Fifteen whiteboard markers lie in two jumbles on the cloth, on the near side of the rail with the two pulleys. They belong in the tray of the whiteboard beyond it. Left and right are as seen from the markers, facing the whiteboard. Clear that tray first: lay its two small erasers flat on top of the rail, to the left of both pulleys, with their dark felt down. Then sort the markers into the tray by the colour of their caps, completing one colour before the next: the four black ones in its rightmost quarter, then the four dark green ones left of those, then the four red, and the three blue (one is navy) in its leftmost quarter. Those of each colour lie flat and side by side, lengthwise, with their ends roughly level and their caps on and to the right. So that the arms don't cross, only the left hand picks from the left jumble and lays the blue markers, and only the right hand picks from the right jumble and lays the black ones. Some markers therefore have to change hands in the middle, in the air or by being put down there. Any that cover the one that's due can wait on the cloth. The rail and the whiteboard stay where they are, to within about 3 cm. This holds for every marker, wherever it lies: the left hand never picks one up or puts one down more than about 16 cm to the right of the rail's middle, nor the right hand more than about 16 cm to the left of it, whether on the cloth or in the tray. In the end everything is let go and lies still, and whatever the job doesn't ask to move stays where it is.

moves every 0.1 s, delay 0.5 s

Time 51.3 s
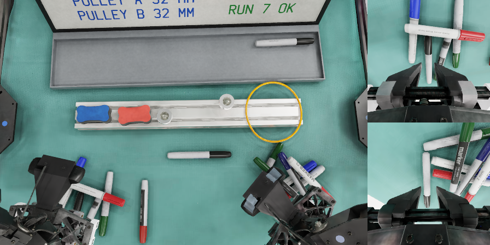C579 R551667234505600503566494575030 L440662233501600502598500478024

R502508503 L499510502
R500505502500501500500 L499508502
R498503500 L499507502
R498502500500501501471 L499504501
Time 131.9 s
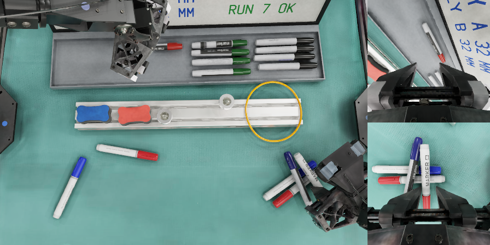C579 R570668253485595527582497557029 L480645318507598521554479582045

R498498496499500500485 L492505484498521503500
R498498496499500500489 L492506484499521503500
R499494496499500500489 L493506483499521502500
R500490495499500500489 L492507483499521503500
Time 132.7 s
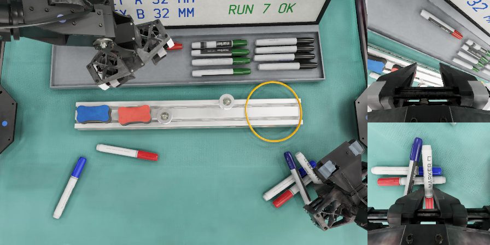C579 R570668253485595528583496556012 L478644307513598512588483545045

R502469489483501490490 L492507483499521504500
R502468489483502490490 L492507484499521504500
R500477490488501494490 L492507484499521504500
R498487492493501498490 L492507484499521504500
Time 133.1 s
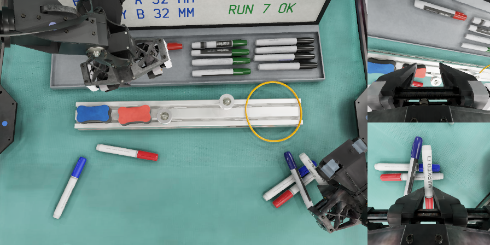C579 R572661251492598519582495558012 L476644301514599507598485515045

R497493493496500500490 L492506484500521503500
R497495494 L491506484500521503500
R496495494 L491507483500521504500
R496495495 L492507484500522504500
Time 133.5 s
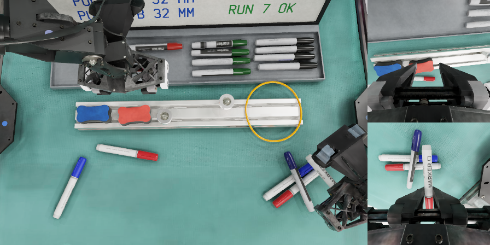C579 R573653250504600504582494557012 L475644295513599503598487488045

R497496496 L492507484500522504500
R498498498 L492507484500521503500
R499499499 L492507484501521503500
L492506484501521503500
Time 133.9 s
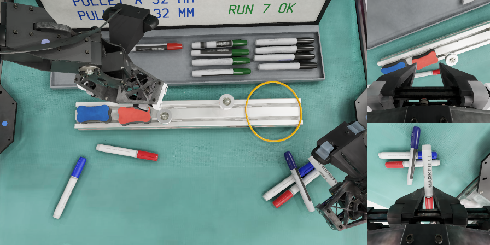C579 R573653249505600502582495557012 L473644290512599500593489465045

L491507484501521504500
L492507485501521504500
L492507485501521503500
L493508485501522503500
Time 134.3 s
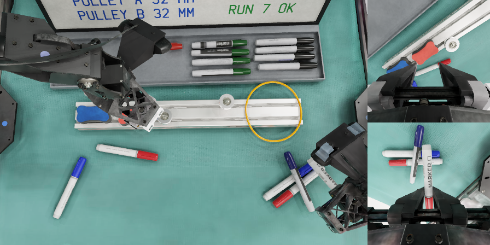C579 R573652248504600501582496557012 L472644284509600497577491437045

L492509485501521503500
L492510485502521503500
L492512485502521503500
L492513486502522503500
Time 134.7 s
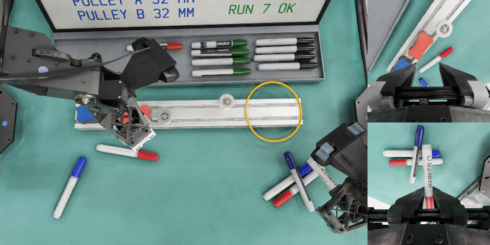C579 R573652248504600501582496557012 L470644279506600496560493421045

L492516487502522504500
L492519489502521504500
L493518493502513504500
L494518495502512503500
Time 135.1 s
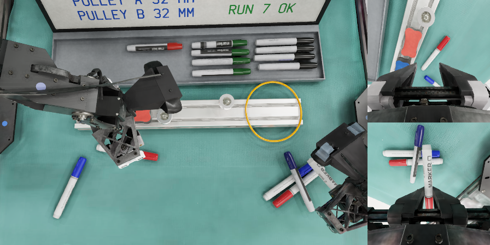C579 R573652248504600501582496557012 L468644273505600496533495406045

L494519496502512503500
L494520496502513503500
L494517498501508504500
L495517499501507504500
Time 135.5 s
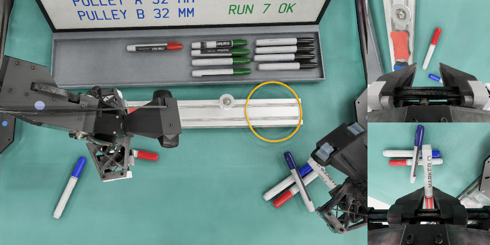C579 R573652248504600501582496557012 L467646269503600497512497401045

L495518500501509503500
L495520500502511503500
L495519500502510503500
L494517500501506504500
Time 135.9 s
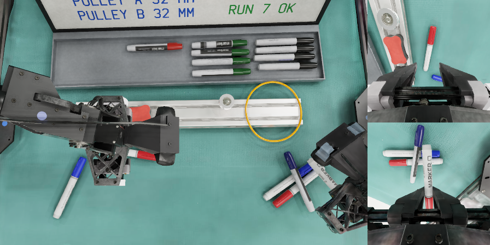C579 R573652248504600501582496557012 L467648268503600498497498400045

L495514500501502503500
L494513501501500503500
L495512501500500503500
L495511501500499503500
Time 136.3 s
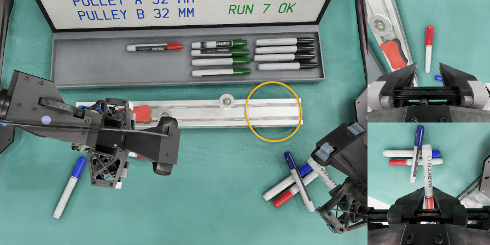C579 R573652248504600501582496557012 L467651268503600499485499401045

L495511501500499503500
L496509501
L498505501
L498503501
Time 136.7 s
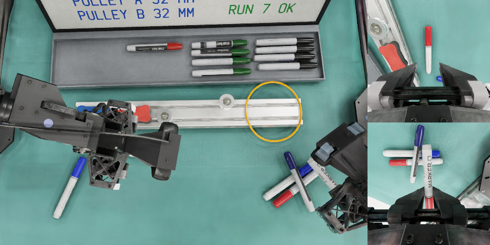C579 R573652248504600501582496557012 L467652268502600499482500402045

hold
hold
hold
hold
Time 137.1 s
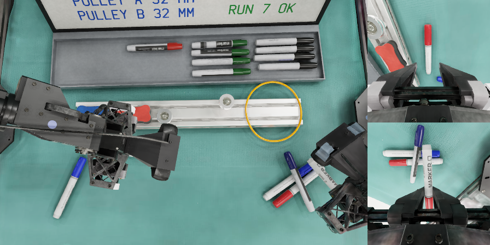C579 R573652248504600501582496557012 L466654268500600499483499402045

R490495509501496500490
R479489519502492499490
R474487522502492500490
R471489524502493500490
R469492525502492500490
R466494527502492499490
